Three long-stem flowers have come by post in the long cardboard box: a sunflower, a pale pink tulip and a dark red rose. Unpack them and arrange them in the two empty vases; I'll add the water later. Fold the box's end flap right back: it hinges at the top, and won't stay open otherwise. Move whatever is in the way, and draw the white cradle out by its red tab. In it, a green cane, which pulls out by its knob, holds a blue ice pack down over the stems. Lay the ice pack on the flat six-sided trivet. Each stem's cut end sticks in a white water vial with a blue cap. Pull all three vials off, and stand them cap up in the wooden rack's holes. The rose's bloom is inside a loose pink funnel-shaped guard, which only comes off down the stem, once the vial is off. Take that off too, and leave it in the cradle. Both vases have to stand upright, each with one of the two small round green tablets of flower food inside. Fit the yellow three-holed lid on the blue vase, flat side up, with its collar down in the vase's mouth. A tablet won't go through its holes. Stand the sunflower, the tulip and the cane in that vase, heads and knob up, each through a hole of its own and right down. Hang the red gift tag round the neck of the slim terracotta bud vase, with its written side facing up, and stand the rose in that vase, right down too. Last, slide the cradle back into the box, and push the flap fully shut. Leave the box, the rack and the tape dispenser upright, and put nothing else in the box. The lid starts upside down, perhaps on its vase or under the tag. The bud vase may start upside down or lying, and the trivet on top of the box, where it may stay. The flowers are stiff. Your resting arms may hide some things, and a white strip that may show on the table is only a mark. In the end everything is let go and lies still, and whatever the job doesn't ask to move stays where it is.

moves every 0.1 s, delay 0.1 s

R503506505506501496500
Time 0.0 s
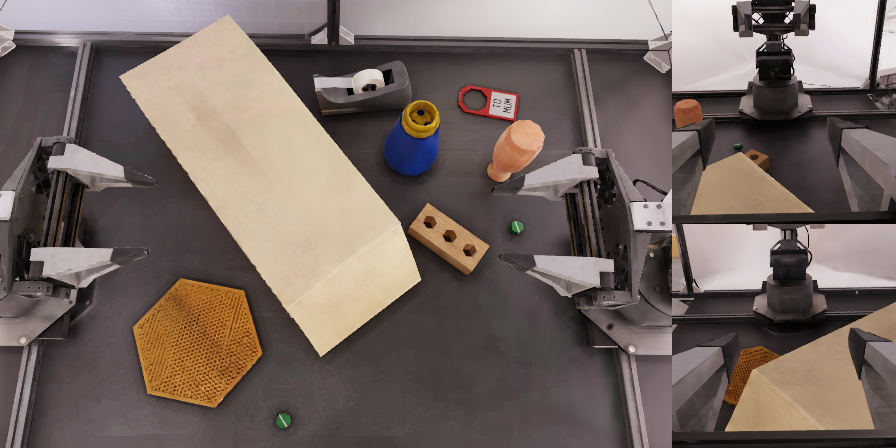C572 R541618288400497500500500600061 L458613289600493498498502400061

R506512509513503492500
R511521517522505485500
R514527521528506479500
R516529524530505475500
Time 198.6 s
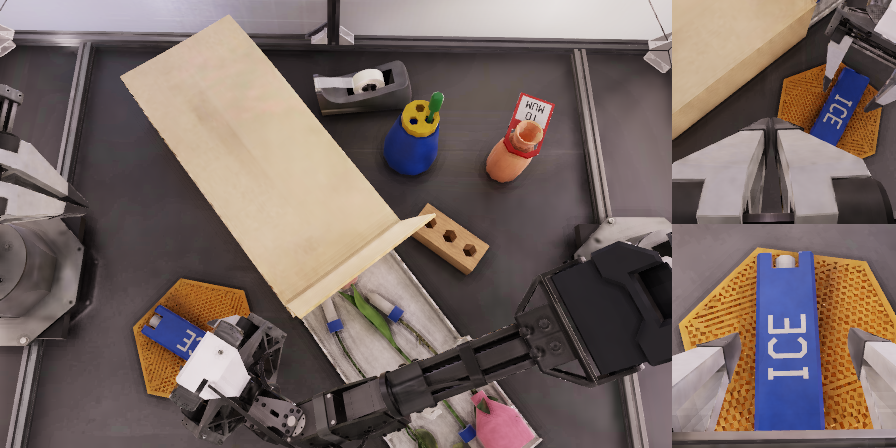C572 R458676263430559540550501586060 L446610289558581499498500400000

hold
hold
hold
R497494500505496497473
R495489499510492494473
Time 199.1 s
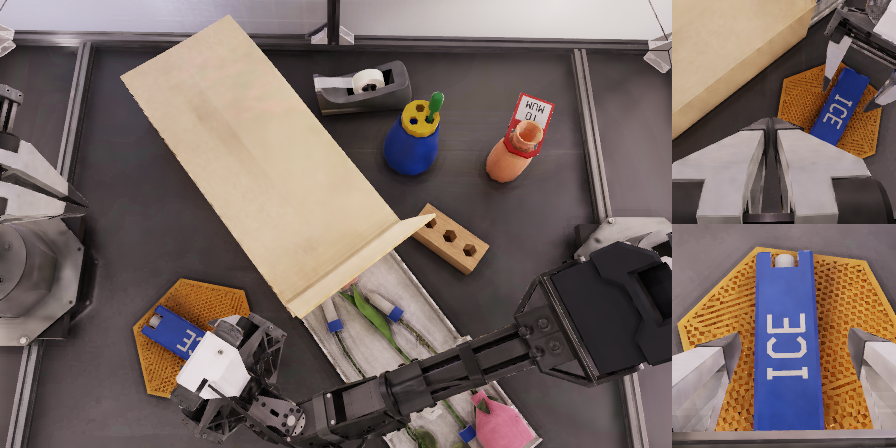C572 R458676263430559540548498588049 L446610289558581499498500400000

R492483498516487490485
R489478497520483488500
R487475496522480486500
R486474496522479485500
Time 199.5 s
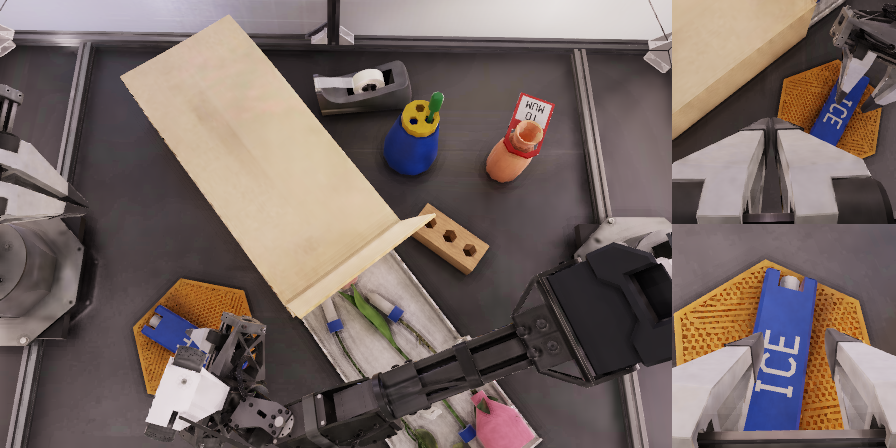C572 R455670262430560540529473592034 L446610289558581499498500400000

R488475497522479485500
R490477496521478485500
R495484497520477484500
R499490498519477483500
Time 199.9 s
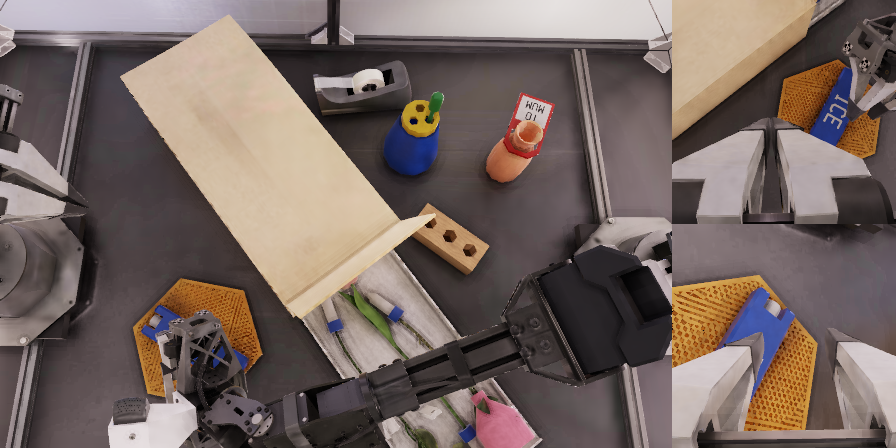C572 R450661262432563538488440579034 L446610289558581499498500400000

R508501500518478480500
R516511500517479478500
R528524502515482476500
R539536505514483474500
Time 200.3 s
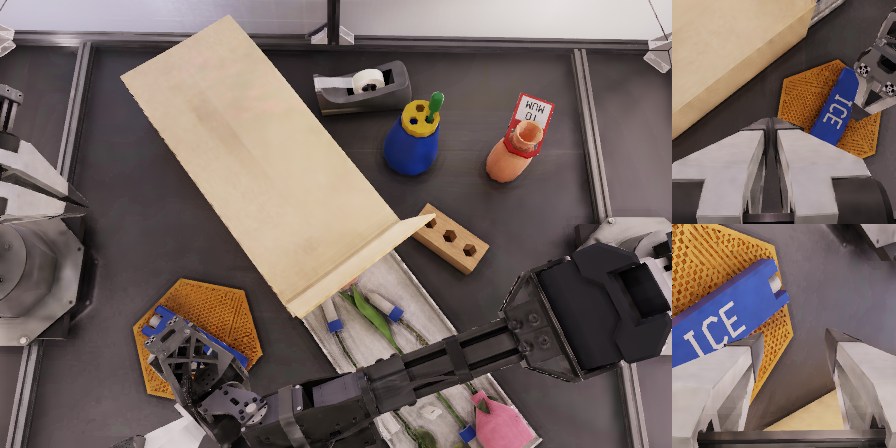C572 R453665262440572536454432557034 L446610289558581499498500400000

R546541505512485474500
R549543505511487475500
R535527505509485479500
R522512504507483482500
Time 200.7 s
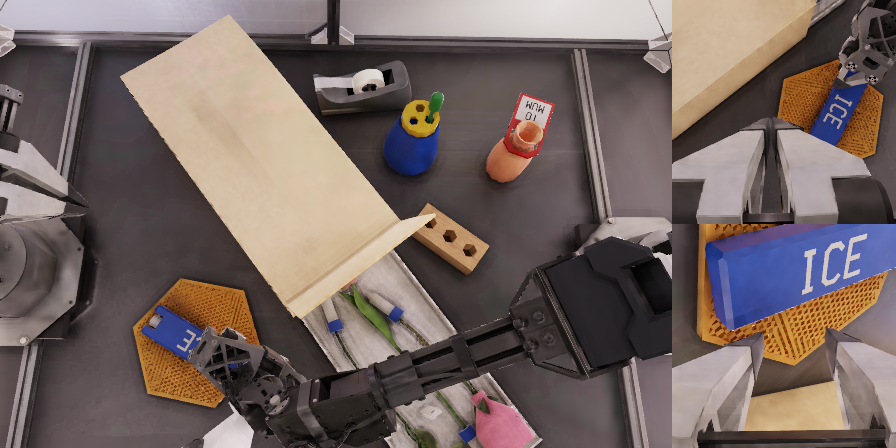C572 R468682265459583539423446534034 L446610289558581499498500400000

R521489506506479483500
R527477511506476482500
R541477513505475479500
R553485515505475477500
